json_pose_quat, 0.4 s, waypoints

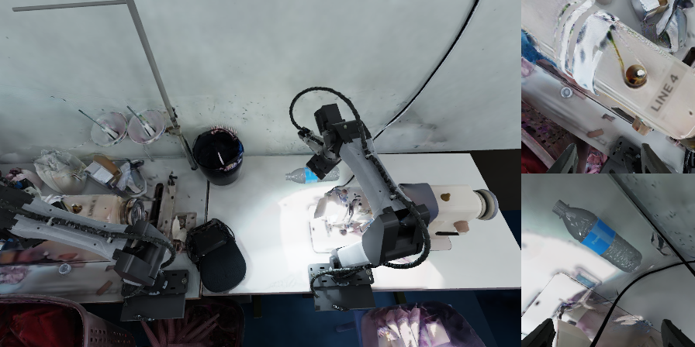R 295 -254 208, 33 -10 -94, 61 -74 29, 87. L 94 464 267, 35 22 -91, 54 -84 0, 54. Camera -192 -27 924, 54 -3 -84, -5 -100 0
{"right": {"position": [0.295, -0.254, 0.208], "rotation": [0.105, 0.921, 0.347, 0.141], "gripper": 0.087}, "left": {"position": [0.094, 0.464, 0.267], "rotation": [0.060, -0.938, -0.274, -0.203], "gripper": 0.054}}

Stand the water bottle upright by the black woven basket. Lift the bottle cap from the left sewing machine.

{"right": {"position": [0.323, -0.213, 0.136], "rotation": [0.215, 0.789, 0.572, 0.072], "gripper": 0.086}, "left": {"position": [0.037, 0.527, 0.148], "rotation": [0.083, -0.893, -0.398, -0.191], "gripper": 0.053}}
